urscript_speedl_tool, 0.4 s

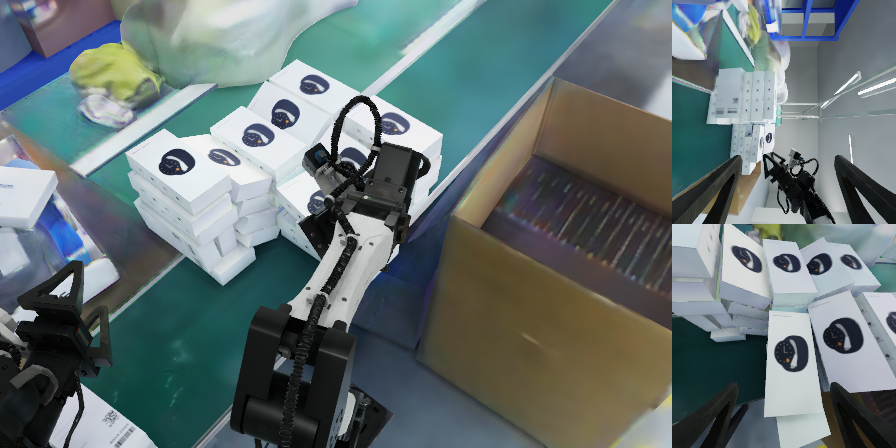R -9 726 611, -38 64 67, 78 -17 61, 93. L -315 651 414, 13 3 99, -1 -100 3, 94. Camera 912, 0 78 63, 100 1 0

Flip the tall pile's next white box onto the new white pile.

speedl(in_tool([-0.020, 0.009, 0.021, 0.03, -0.07, 0.00]), a=5) # right
rq_move(0) # right
speedl(in_tool([0.000, 0.000, 0.000, 0.00, 0.00, 0.00]), a=5) # left
rq_move(1) # left
